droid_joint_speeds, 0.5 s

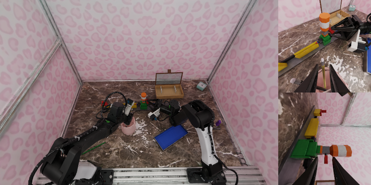R joints 22 133 56 75 -40 -91, 440 -15 89, 48 88 -1, 2 1 100, 38. L joints -27 78 40 1 6 4, 333 113 131, 65 -45 -61, -57 -82 0, 29. Camera -117 58 883, 63 0 -77, -1 -100 -1

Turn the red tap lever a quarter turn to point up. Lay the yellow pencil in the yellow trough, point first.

[0.00, 0.00, 0.01, -0.01, 0.00, 0.00, 1.00, -0.01, 0.00, 0.00, 0.00, -0.02, -0.01, 1.00]
